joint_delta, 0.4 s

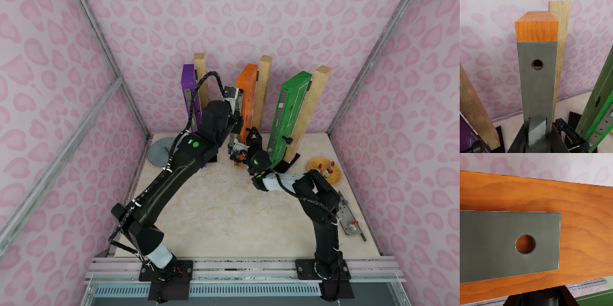R joints 37 120 72 67 39 -108, 507 -54 272, 97 -5 25, -24 11 96, 30. L joints -37 94 107 -24 -16 -3, 427 38 452, 92 -35 -19, -35 -94 0, 20. Camera -111 59 883, 63 0 -78, -1 -100 0

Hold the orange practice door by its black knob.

R500500500500500500470 L506526557470511503480
